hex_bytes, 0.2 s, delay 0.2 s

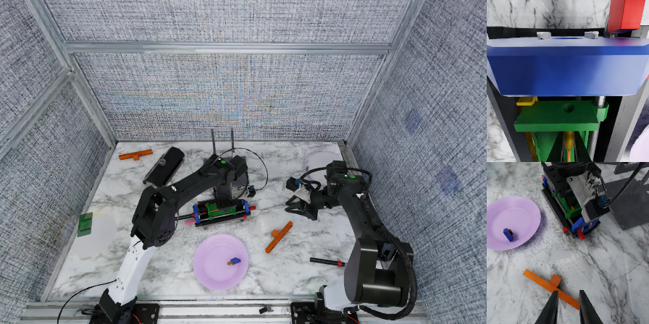R 155 717 415, -73 66 18, 24 0 97, 22. L -64 834 476, 1 100 0, 24 0 -97, 8. Camera 887, 0 76 65, 100 -1 0

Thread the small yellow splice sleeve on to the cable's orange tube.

800800800800800800C508037F97F7800800800FFF
